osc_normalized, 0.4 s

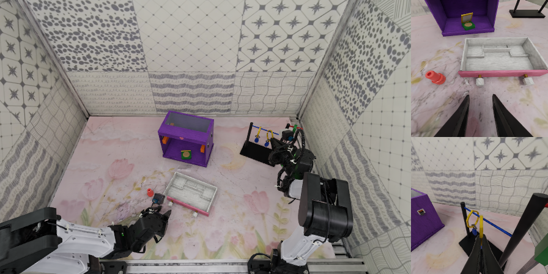R 438 -339 173, 96 25 -12, 26 -97 0, 4. L 198 95 44, 75 -33 -58, -40 -91 0, 39. Camera -117 -56 884, 63 -1 -78, -1 -100 1

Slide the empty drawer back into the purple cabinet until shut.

[0.007, -0.029, -0.003, -0.006, -0.003, -0.049, 1.00, 0.000, 0.000, 0.000, 0.000, 0.000, 0.000, 0.15]
